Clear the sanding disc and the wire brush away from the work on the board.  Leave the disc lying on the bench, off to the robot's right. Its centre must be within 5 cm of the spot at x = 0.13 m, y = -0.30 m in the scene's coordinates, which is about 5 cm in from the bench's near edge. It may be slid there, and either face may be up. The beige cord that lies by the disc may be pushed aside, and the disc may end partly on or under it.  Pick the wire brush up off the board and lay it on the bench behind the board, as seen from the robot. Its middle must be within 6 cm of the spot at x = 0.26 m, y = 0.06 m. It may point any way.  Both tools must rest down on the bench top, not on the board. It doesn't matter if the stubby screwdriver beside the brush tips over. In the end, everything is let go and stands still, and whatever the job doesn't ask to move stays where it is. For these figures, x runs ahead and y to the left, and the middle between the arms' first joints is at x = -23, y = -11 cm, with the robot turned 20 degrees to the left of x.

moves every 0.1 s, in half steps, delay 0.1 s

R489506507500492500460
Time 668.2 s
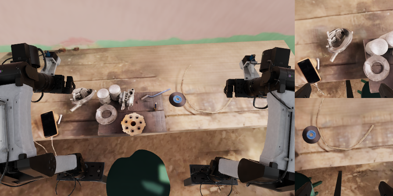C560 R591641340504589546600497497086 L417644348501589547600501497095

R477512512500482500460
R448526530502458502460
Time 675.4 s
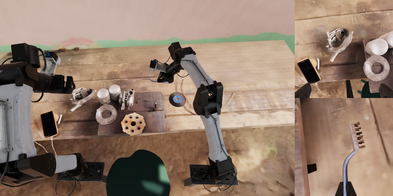C560 R516701392447585503524511596007 L417644348501589547600501497095

R459534593528532506494
R466544574524520506494
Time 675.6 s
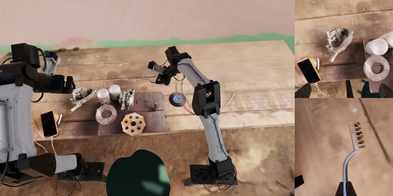C560 R512703397447584513532506595007 L417644348501589547600501497095

R482558555516512503494
R495566540510508501494
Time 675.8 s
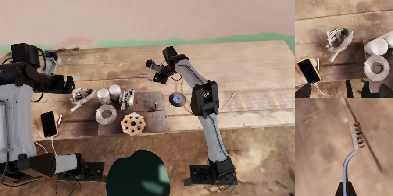C560 R510706400446583517535504594007 L417644348501589547600501497095

R498556532510506499494
R498542528512504499494
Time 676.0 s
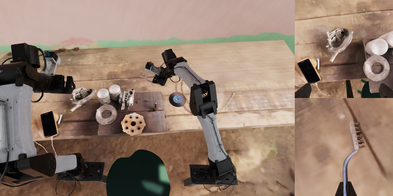C560 R510711400447583516536505593007 L417644348501589547600501497095

R498528528512504501494
R498524526512502501494
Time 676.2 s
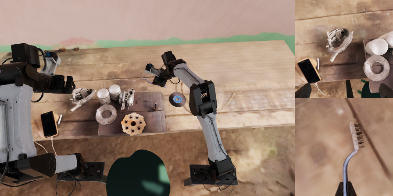C560 R510713401447583517536504593007 L417644348501589547600501497095

R498518524510502501494
R500516522510502501494
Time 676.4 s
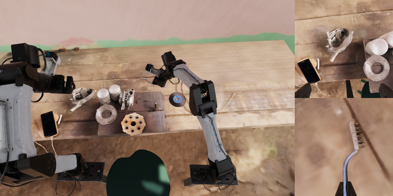C560 R510714401447583518537503593007 L417644348501589547600501497095

R500514520508502499494
R501512518508502499494
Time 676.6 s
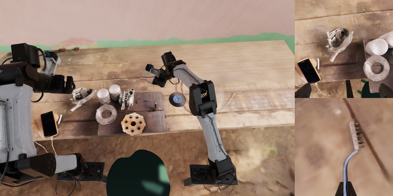C560 R509714401447582518537503593007 L417644348501589547600501497095

R501510518508502499494
R501510518508502499494
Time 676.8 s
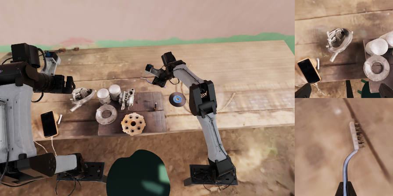C560 R509714402447582519537502593007 L417644348501589547600501497095

R501510516506502498494
R501510510
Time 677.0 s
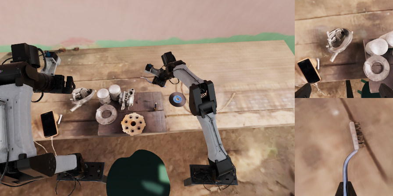C560 R509715403447582521537500593007 L417644348501589547600501497095

R502506506
hold
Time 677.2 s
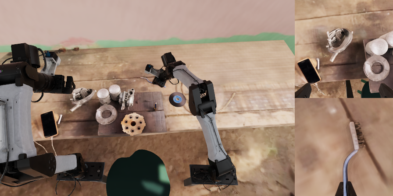C560 R510716404447582521537500593007 L417644348501589547600501497095

hold
hold
